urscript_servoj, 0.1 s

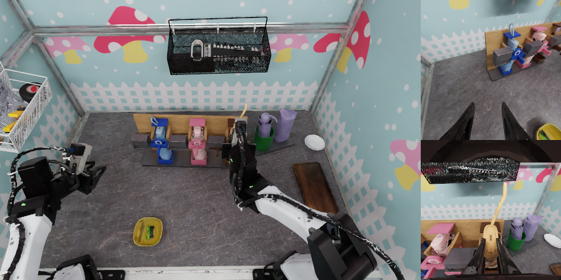R joints 33 77 43 30 36 3, 397 -162 259, 100 -5 -8, -5 -100 1, 17. L joints 17 52 42 -25 36 23, 297 290 211, 80 -37 -47, -42 -91 0, 43. Camera -116 -70 882, 61 0 -79, -1 -100 0
servoj([0.5755, 1.3417, 0.7459, 0.5162, 0.6218, 0.0440]) # right
rq_move(209) # right
servoj([0.2935, 0.9083, 0.7284, -0.4428, 0.6318, 0.3996]) # left
rq_move(141) # left

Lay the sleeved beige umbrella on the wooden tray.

servoj([0.6031, 1.2899, 0.7256, 0.4925, 0.6531, 0.0429]) # right
rq_move(255) # right
rq_move(142) # left
